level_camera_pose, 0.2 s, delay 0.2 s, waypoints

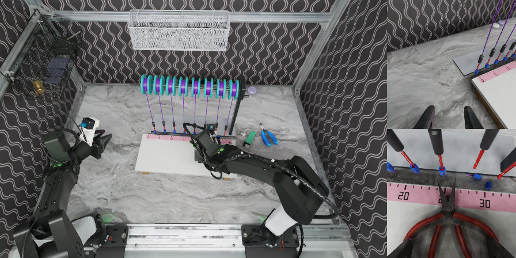R 73 836 447, -2 78 62, 100 1 2, 78. L -320 739 460, 45 37 81, 87 0 -49, 32. Camera 921, 1 83 55, 100 -1 0
R518709362498578562600501502078 L420685365545537581587500451032

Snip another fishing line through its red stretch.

R513710365499578562600500501078 L420685365545537581587501451032
